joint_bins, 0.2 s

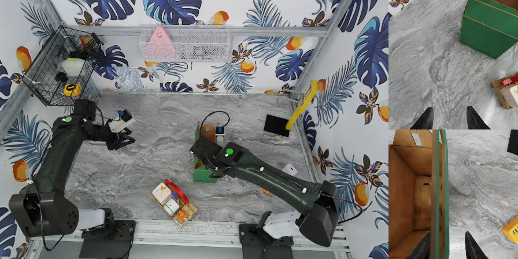R joints 54 79 68 -61 32 49, 242 -123 192, 57 -10 -82, -4 -99 10, 39. L joints 6 78 72 -63 40 57, 299 225 232, 34 -61 -72, -86 -50 2, 41. Camera -116 -43 903, 56 3 -83, 3 -100 -1

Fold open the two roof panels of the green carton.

127 128 127 130 127 126 98 128 128 128 128 128 128 111
